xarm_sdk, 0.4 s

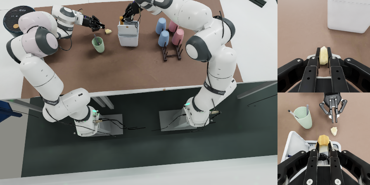R 580 75 199, 0 71 -71, 100 -6 -7, 21. L 636 241 71, 4 -82 -57, -100 -5 1, 16. Camera -221 28 1098, 29 -2 -96, -8 -100 -1
right.set_servo_cartesian([579.9, 74.7, 199.0, -174.7, -44.6, 82.6])
right.set_gripper_position(205)
left.set_servo_cartesian([635.8, 241.2, 70.9, 179.3, -55.0, -86.4])
left.set_gripper_position(151)

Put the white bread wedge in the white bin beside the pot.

right.set_servo_cartesian([582.6, 78.4, 151.1, -174.8, -44.6, 82.7])
right.set_gripper_position(0)
left.set_gripper_position(153)
